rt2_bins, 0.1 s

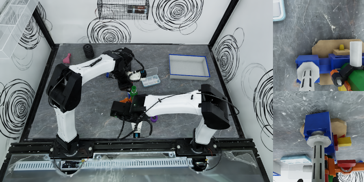R 162 -12 118, 54 -4 -84, 4 100 -3, 34. L 296 25 112, 0 -33 -95, -99 -16 6, 34. Camera -196 20 860, 53 -4 -85, -3 -100 3

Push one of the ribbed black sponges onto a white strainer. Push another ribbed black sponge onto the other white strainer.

0 132 129 138 129 128 127 127 134 133 131 122 126 133 129
